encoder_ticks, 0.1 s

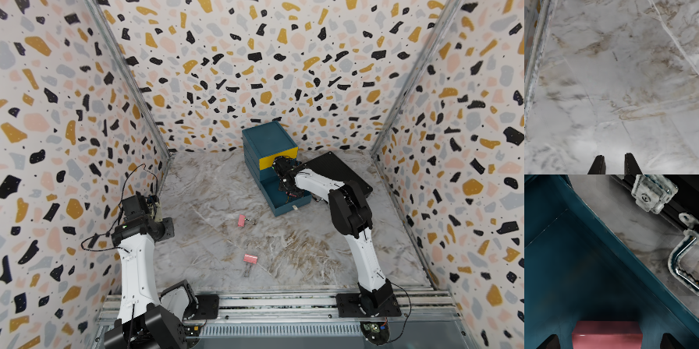R joints 31 133 104 -43 23 49, 473 -95 48, 45 -19 -87, -36 -93 2, 64. L joints 27 57 48 -56 5 11, 214 398 163, 44 12 -89, 26 -97 0, 11. Camera -123 51 877, 64 0 -77, -1 -100 -1
2402,3561,3231,1557,2310,2601,64,2350,2691,2598,1416,2102,2168,11

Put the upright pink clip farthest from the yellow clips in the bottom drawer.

2404,3535,3305,1429,2303,2592,65,2350,2691,2598,1416,2102,2168,10
